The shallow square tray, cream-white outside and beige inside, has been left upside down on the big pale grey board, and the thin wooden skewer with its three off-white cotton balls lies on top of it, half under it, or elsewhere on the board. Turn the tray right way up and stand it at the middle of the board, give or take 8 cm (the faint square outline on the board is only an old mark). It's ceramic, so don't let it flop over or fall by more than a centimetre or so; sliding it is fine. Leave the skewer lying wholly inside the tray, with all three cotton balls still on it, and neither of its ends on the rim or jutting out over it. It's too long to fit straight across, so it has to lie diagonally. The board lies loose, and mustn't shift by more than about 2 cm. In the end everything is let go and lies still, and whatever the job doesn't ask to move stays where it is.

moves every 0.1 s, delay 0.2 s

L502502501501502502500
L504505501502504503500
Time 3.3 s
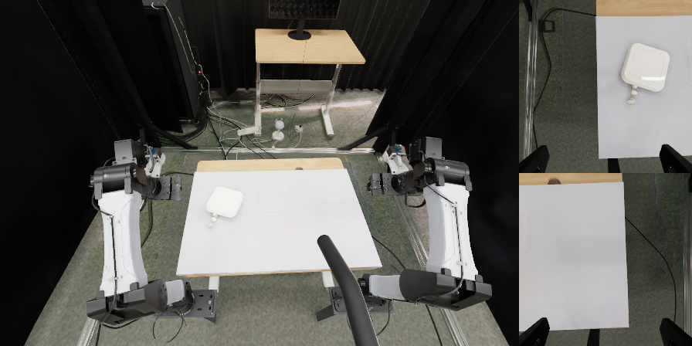C551 R606646356501589545600499499095 L428644351501588547600498501095

L508510503506508508500
L512510505510512512500
L514510507513516516500
L512507511516517517500
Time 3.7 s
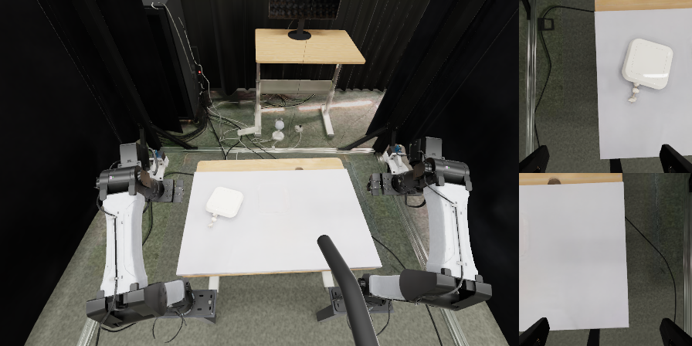C551 R606646356501589545600499499095 L430649351500589546600501498095

L511508515517518518500
L512508517517518519500
L512507518517518519500
L513506518518518519500
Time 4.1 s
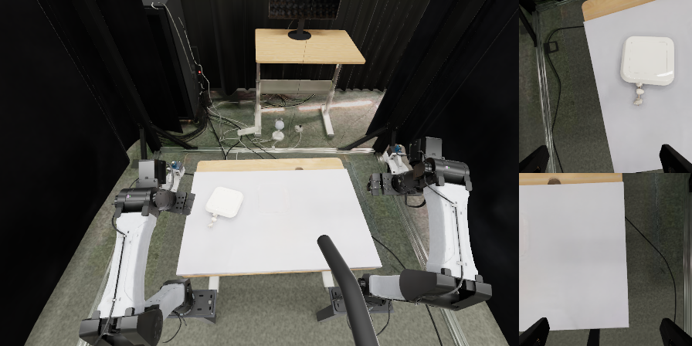C551 R606646356501589545600499499095 L436657351496583555596519478095

L512505518518518519500
L513505517519518519500
L513503518519518518500
L514503518519518518500
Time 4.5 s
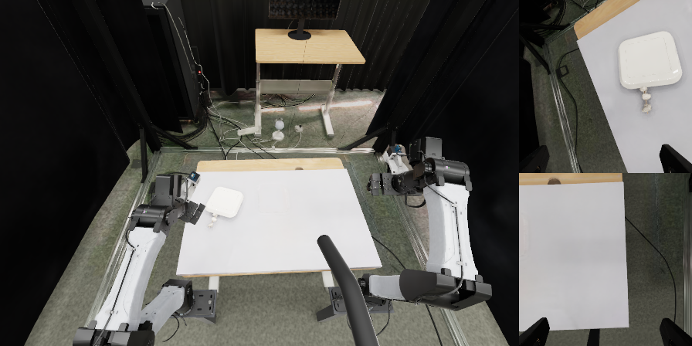C551 R606646356501589545600499499095 L441663353496577564587535464095

L515502518519518518500
L516502518519519518500
L516501517519519518500
L517500517519519517500
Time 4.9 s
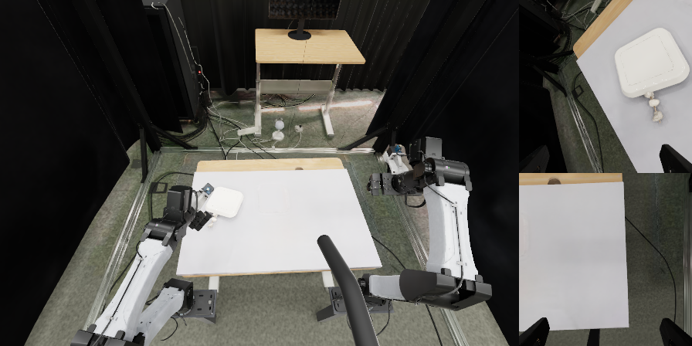C551 R606646356501589545600499499095 L446671355497569573571553454095

L518500517520519517500
L519499517520519517500
L520499516520519517500
L520497516520520516500
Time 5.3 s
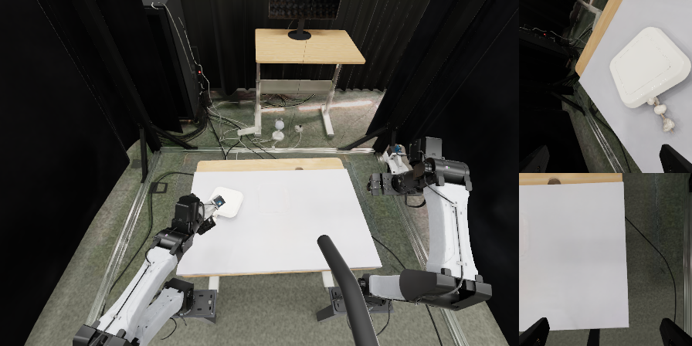C551 R606646356501589545600499499095 L450678357501560580551568448095

L521497516520520516500
L521498516520520516500
L525499515520521516500
L526498515520522515500
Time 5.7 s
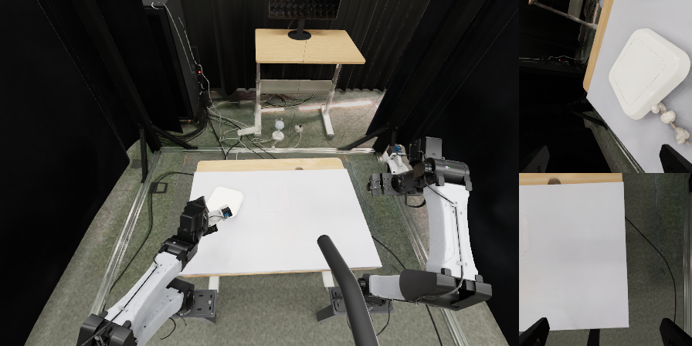C551 R606646356501589545600499499095 L455685360507551586529581449095

L526498514520522514500
L526496514520522514500
L524499514519519510500
L521501513518515507500
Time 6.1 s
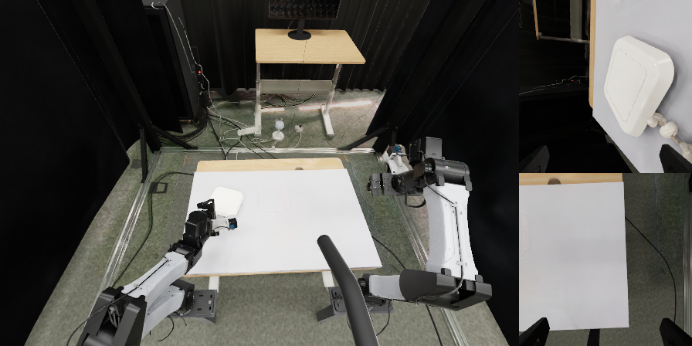C551 R606646356501589545600499499095 L460694362516545588502589454095

L516495511516511503500
L513490511515508500500
L512485512514506498500
L510491510511504497500
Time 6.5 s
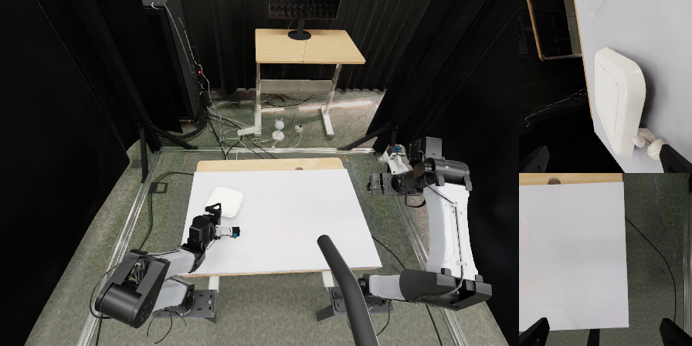C551 R606646356501589545600499499095 L463702363522542588490591459095

L508495507509503497500
L507494506508503497500
L507491505508503497500
L507491505507503497500
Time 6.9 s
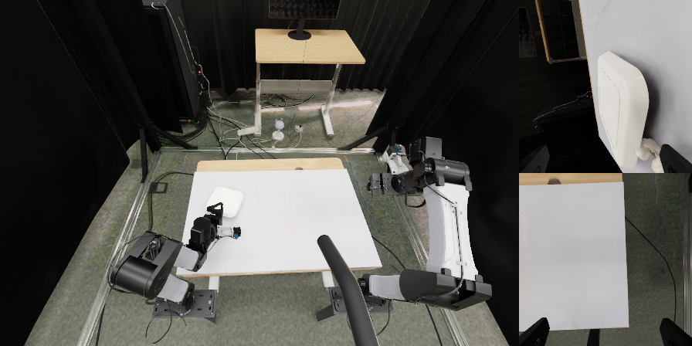C551 R606646356501589545600499499095 L464705365523539589489592462095

L506494504506503498500
L506498504505503498500
L506497503504503498500
L506494503505503498500
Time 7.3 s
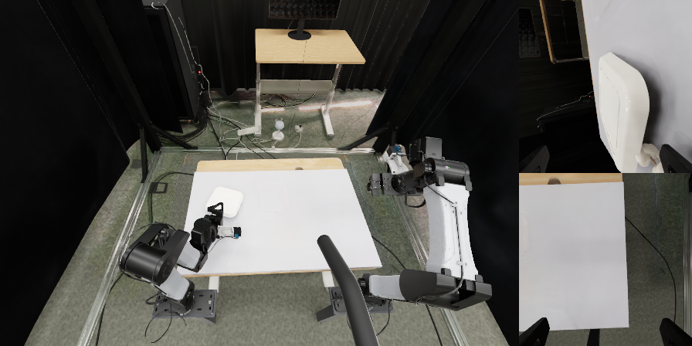C551 R606646356501589545600499499095 L465706366524537590490593464095

L506490503505503498500
L505491502504503498500
L505493501503503498500
L505493501503503499500
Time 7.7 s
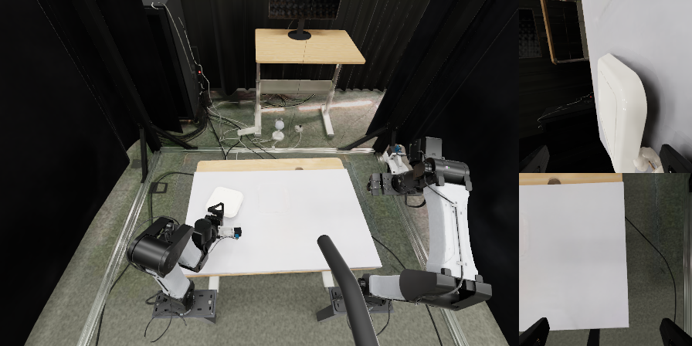C551 R606646356501589545600499499095 L465706366524536590490593465095

L504494501503502499500
L503496500
L501498500
hold
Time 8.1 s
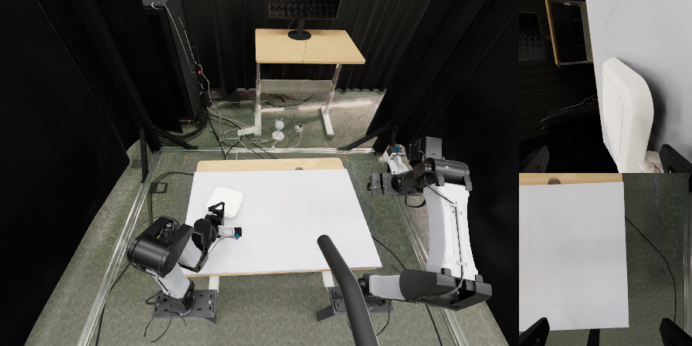C551 R606646356501589545600499499095 L466704366526533591491594468095

hold
L500502499
L500502499
hold
hold
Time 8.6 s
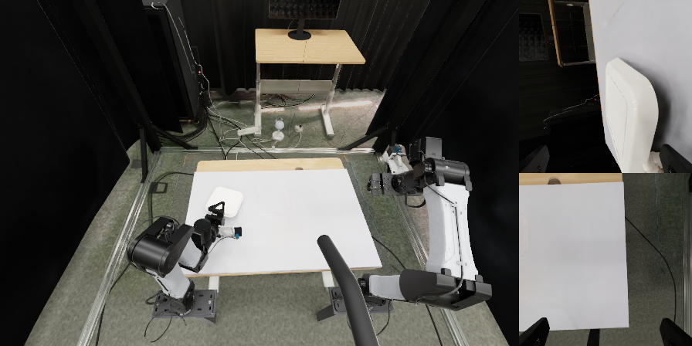C551 R606646356501589545600499499095 L466704366527533591491595469095

hold
L501502502
L501502505
L502502508
L503498511
L504496514
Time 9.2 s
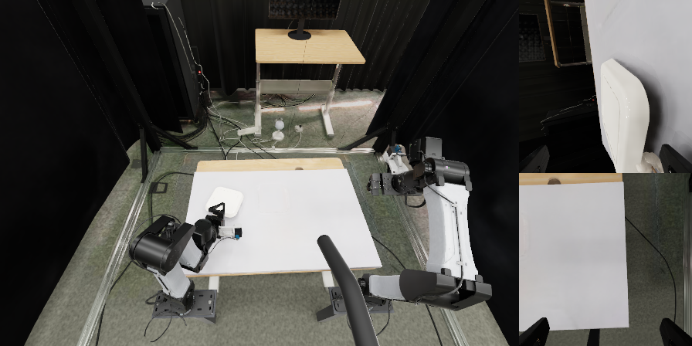C551 R606646356501589545600499499095 L466706366527535590490594467095

L503494513
L503495512
L503495512
L504496513
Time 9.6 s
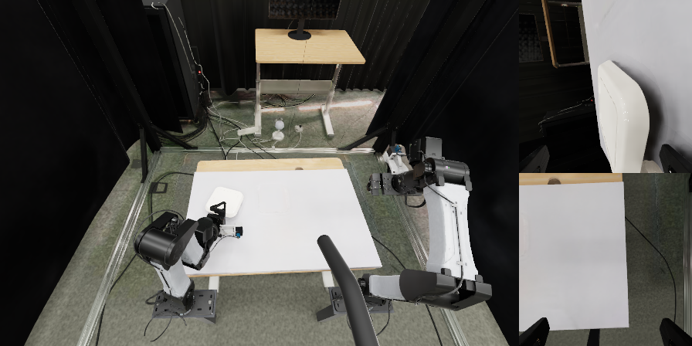C551 R606646356501589545600499499095 L467707368527535590490594466095

L504496513
L504496513
L503496513
L503497513
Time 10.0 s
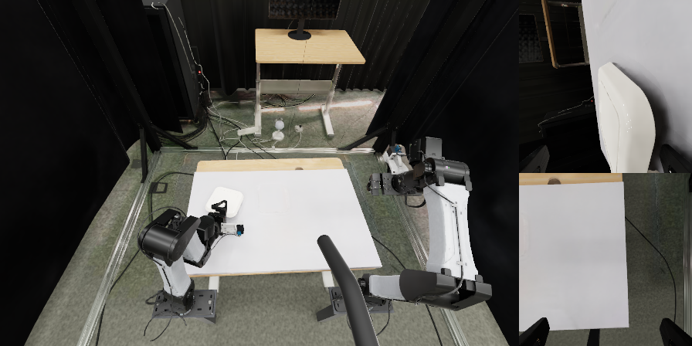C551 R606646356501589545600499499095 L468708370527535590490594466095

L503496512
L503496512
L503496512
L502496510
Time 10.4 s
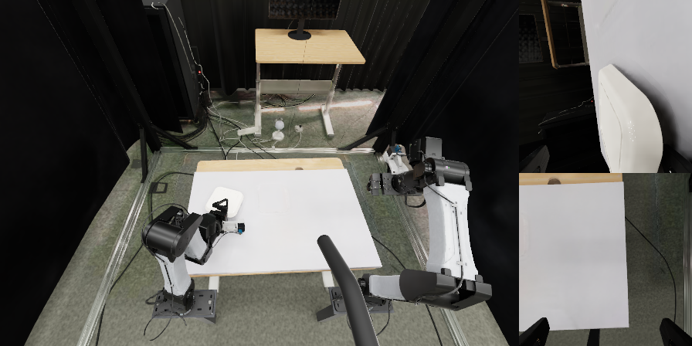C551 R606646356501589545600499499095 L469708373527535590490594467095

L501495508
L501494506
L501494506
L501495506
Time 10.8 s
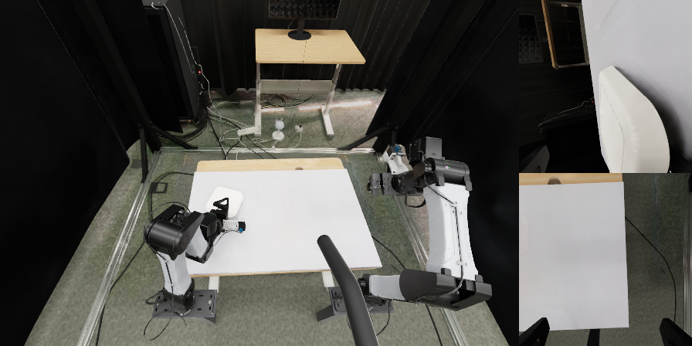C551 R606646356501589545600499499095 L469709374527535590490594467095

L500495506
L500495505
L499497503
hold
hold
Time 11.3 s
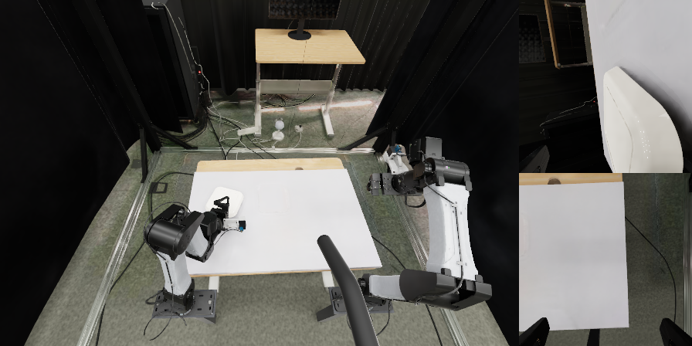C551 R606646356501589545600499499095 L470708375527533590490594468095

hold
L500500500499499500495
L500500500499500500495
L500500499498500500486
L500500499498500500488
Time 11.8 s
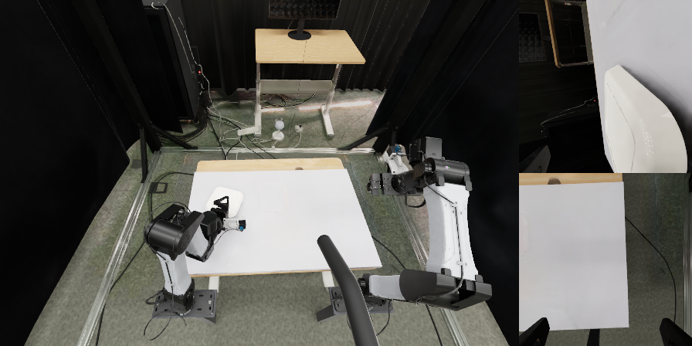C551 R606646356501589545600499499095 L469707376526533591490594468090

L500498499497500500480
L500495500498500500486
L501491502497500500480
L501490503497500501486
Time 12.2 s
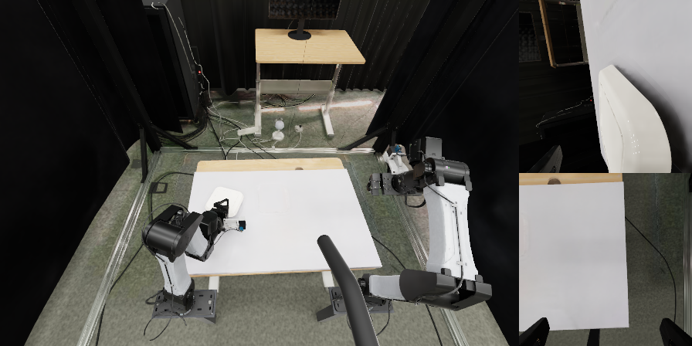C551 R606646356501589545600499499095 L469708375526537589489593465066

L502487506495500501480
L502485508494500501487
L503482512494500501485
L504480514494500501492
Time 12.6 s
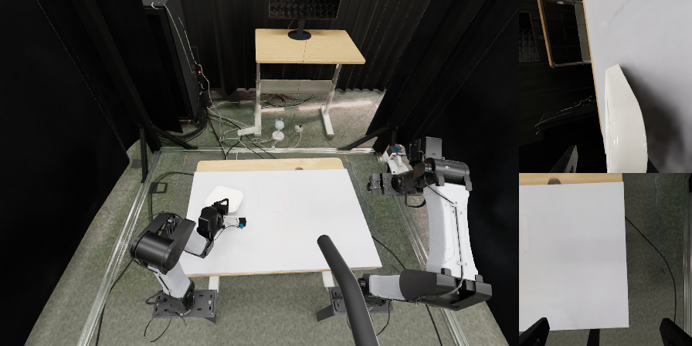C551 R606646356501589545600499499095 L470703377525539589489592463041

L505482516495500501490
L506481519495500501494
L506483521496500501489
L507483523497500501492
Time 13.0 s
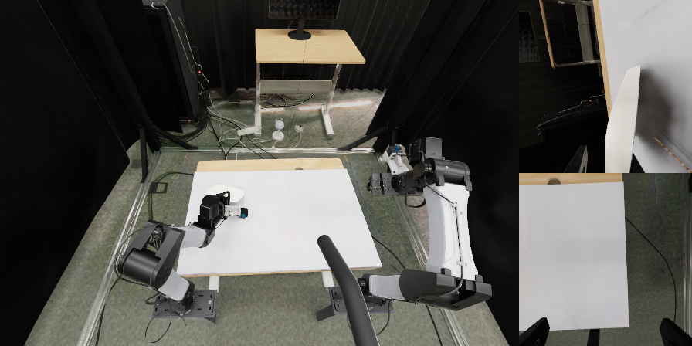C551 R606646356501589545600499499095 L472695382525540588489592461029

L506487521497501501486
L505493519497501501489
L504500516497501501490
L504505514497501501500
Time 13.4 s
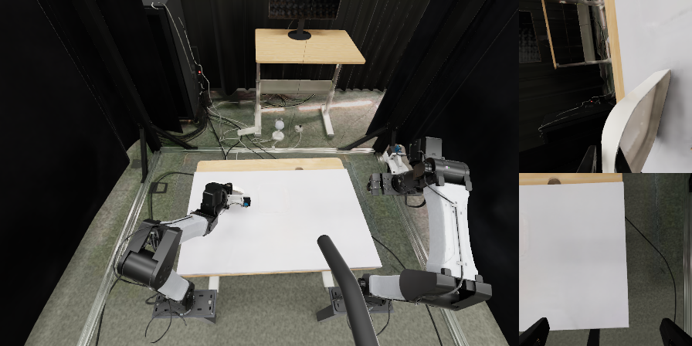C551 R606646356501589545600499499095 L474687389525541588489591461013

L504505512497501501493
L503508510496501501495
L501510506496500501500
L501506507497500501500
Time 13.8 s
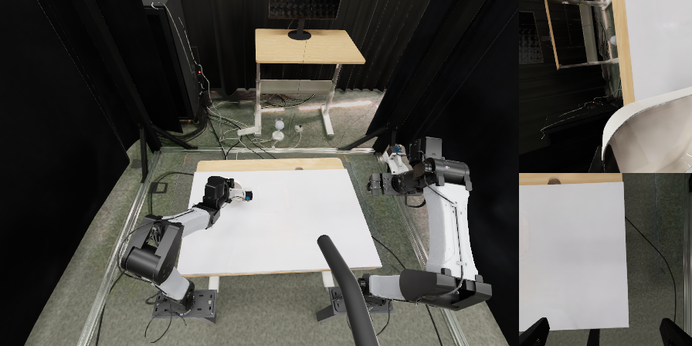C551 R606646356501589545600499499095 L476685394525541588488591461002

L502503509
L502501510
L502499509
L501499507
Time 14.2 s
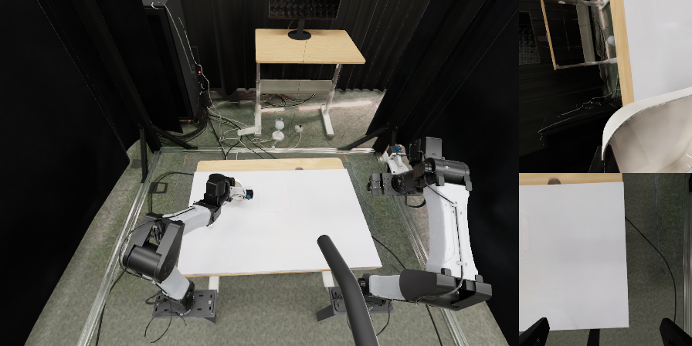C551 R606646356501589545600499499095 L476685396525543587488590459002

L501499506
L501499506
L501499506
L501499506
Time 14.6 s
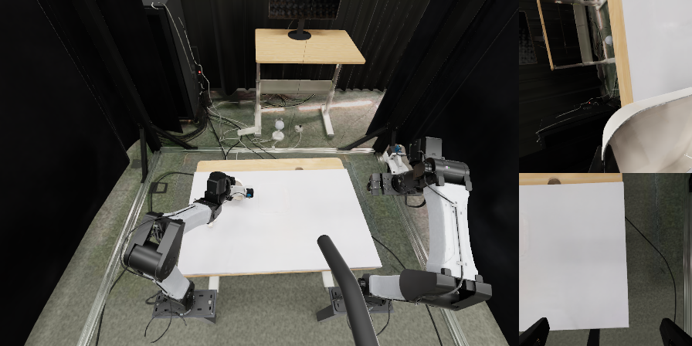C551 R606646356501589545600499499095 L477685396525544586487590458002

L500499505
L500499503
L500499502
hold
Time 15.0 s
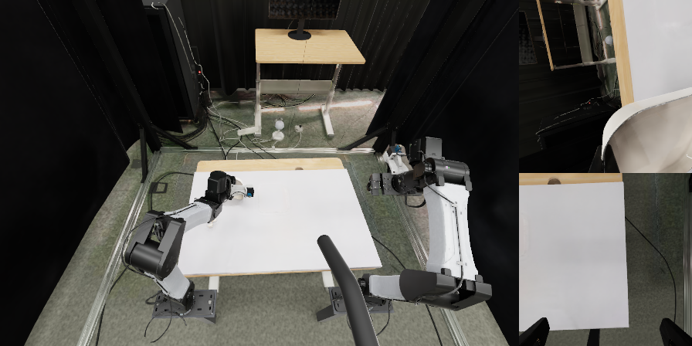C551 R606646356501589545600499499095 L477685397525544586487590458002

hold
hold
hold
hold
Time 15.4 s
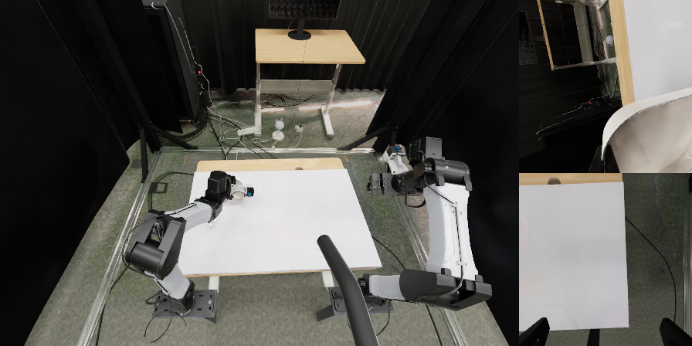C551 R606646356501589545600499499095 L477685397525544587487590458002

hold
L500496499
L500492499
L503488499497497500499
L505482498495493501499
L509481496491487501499
L510482494489482502499
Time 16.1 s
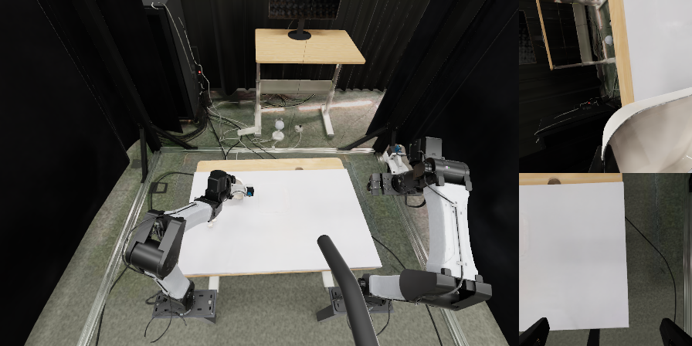C551 R606646356501589545600499499095 L477685398524545586488589456002

L509487491486479502499
L503495489484476503499
L497506487482474504499
L493516484480473505499
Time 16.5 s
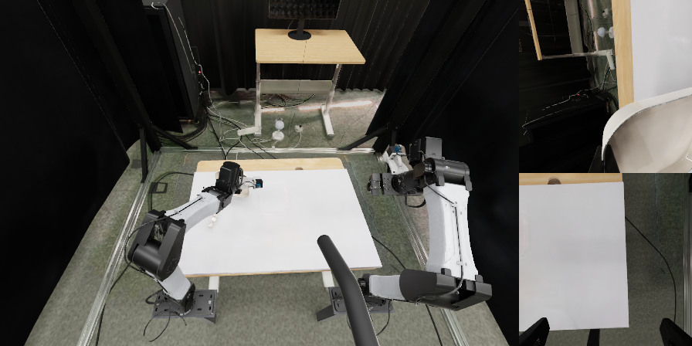C551 R606646356501589545600499499095 L484677399512554583496584446002

L491519481479473504499
L491517480479474504499
L490514480480474502499
L490513478481474502499
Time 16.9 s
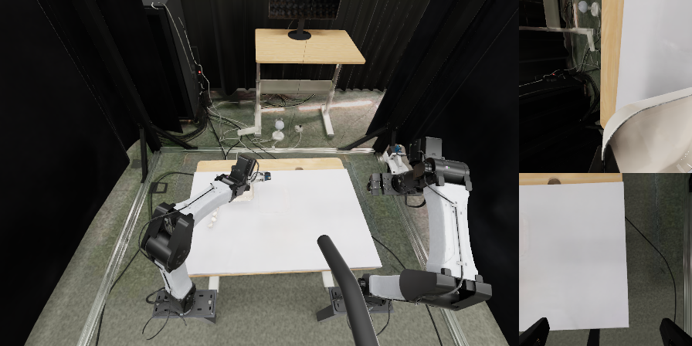C551 R606646356501589545600499499095 L486680398495568573510573432002

L489515476480474502499
L488516473480475502499
L488516472480476501499
L488515470480476501499
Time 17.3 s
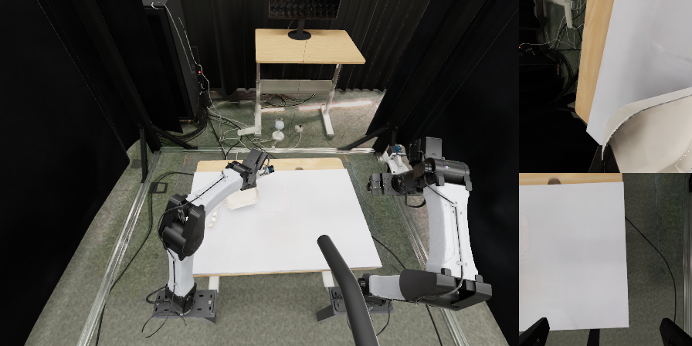C551 R606646356501589545600499499095 L488683397485578561527562427002

L490515470480477499499
L492515470479477498499
L492516468479478497499
L492516467479478496499
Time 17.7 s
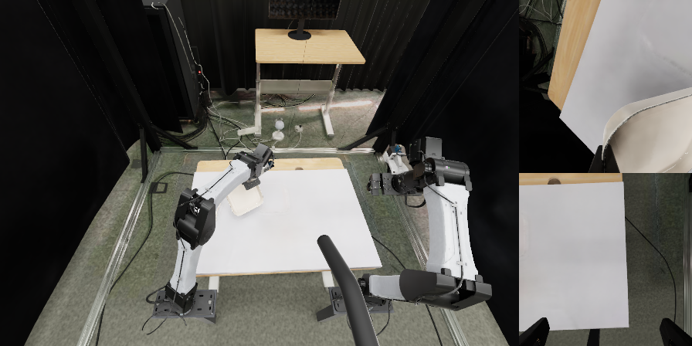C551 R606646356501589545600499499095 L489687395479588543550548427002

L492516466479478495499
L492516468479478495499
L493515470480478494499
L495515470481479494499
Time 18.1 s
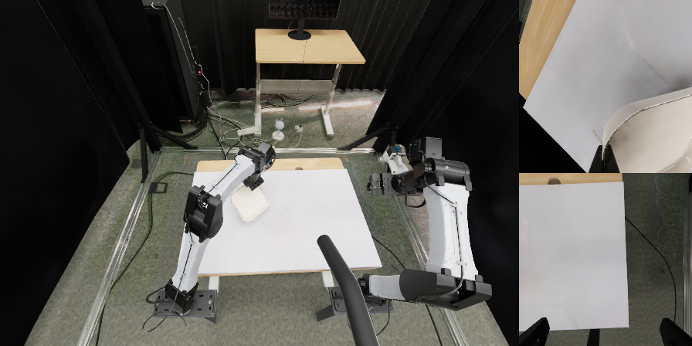C551 R606646356501589545600499499095 L490691392481594529566534433002

L497515469482480493499
L499514470482481493499
L501514471483482492499
L502514473484482492499
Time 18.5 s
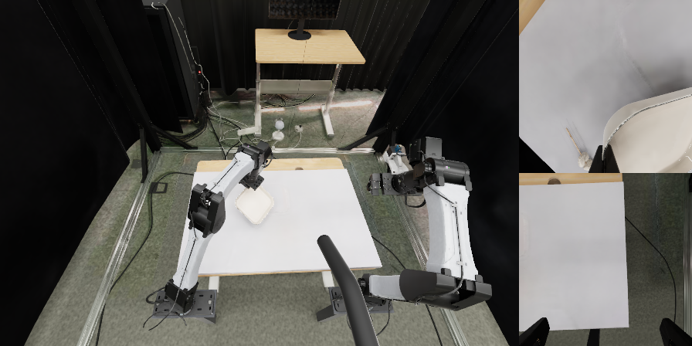C551 R606646356501589545600499499095 L492695389489598514583517447002

L503514474485483492499
L504516474486483492499
L505519474486484492499
L507519475487485491499
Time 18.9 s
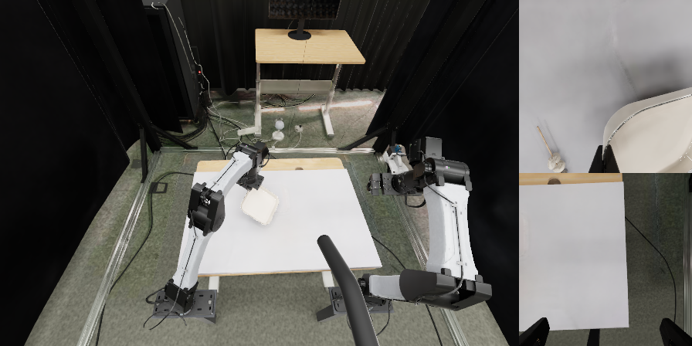C551 R606646356501589545600499499095 L494699387499600506592503461002

L508514477489485491499
L510510479490486490499
L510506481492486490499
L511502482493487489499
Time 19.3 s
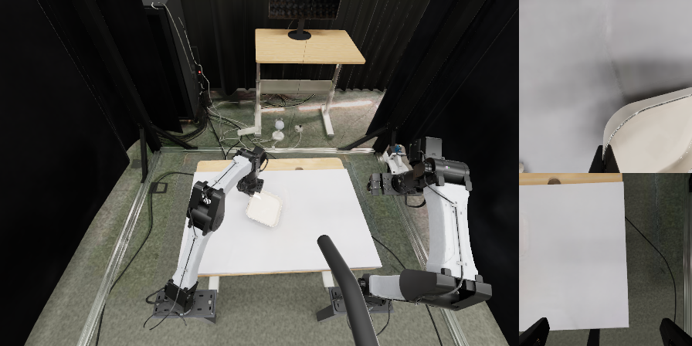C551 R606646356501589545600499499095 L496706385506600499596494474002

L511500482494487489499
L512496484495488489499
L512496487496489490499
L512496489497491490499
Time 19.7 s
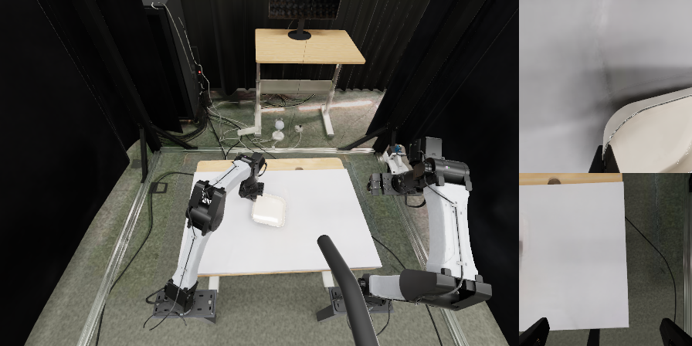C551 R606646356501589545600499499095 L500713383517598496598482489002

L509495489497494492499
L507494489497496493499
L505493490497497494499
L504494489497498495499
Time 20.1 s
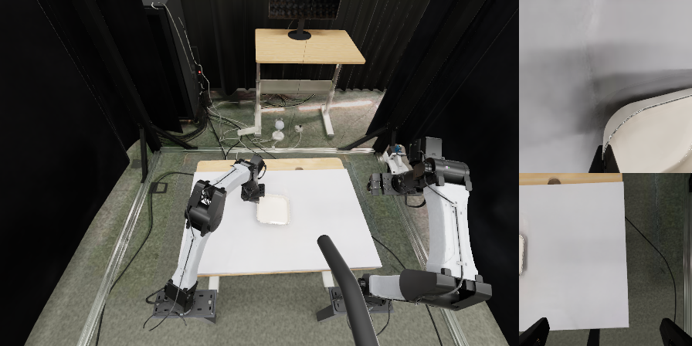C551 R606646356501589545600499499095 L503716383525597497597475496002

L503494488496498495499
L502493487496499496499
L502494487496499496499
L502495487495500496499
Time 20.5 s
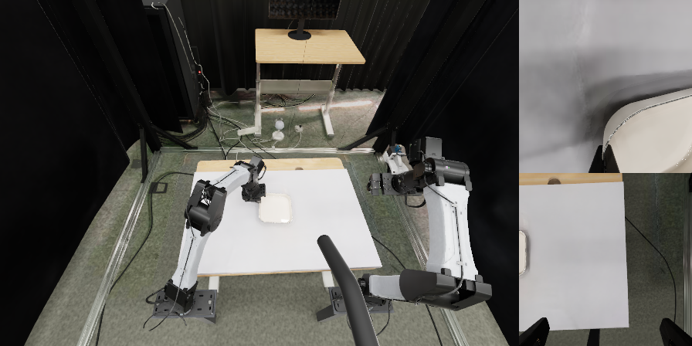C551 R606646356501589545600499499095 L505718384530595499595470499002

L501494486495500497499
L500493485495500498499
L499493484495501499499
L498494483494501499499
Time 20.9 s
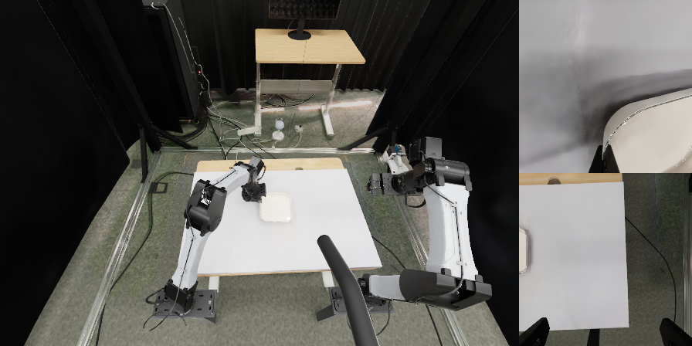C551 R606646356501589545600499499095 L506718385533595501595467500002

L498494482494501499499
L498494482494501499499
L498493484495501499499
L499490489497501500499
